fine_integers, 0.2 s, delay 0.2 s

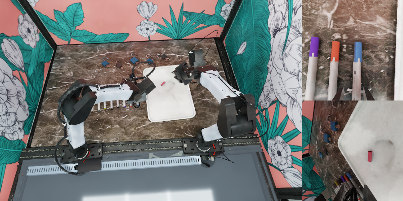R 350 -190 140, 52 46 -72, -55 -47 -69, 25. L 294 30 33, 51 10 -85, 17 -98 -1, 26. Camera -193 -45 888, 47 -1 -88, -6 -100 -2
35027,-18961,13976,-21965,10036,-3979,2514,29423,2958,3292,-29570,-2534,-8261,2585

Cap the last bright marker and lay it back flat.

35028,-18961,13977,-21964,10036,-3980,2612,27124,6218,8938,-29804,-2363,-8228,2966
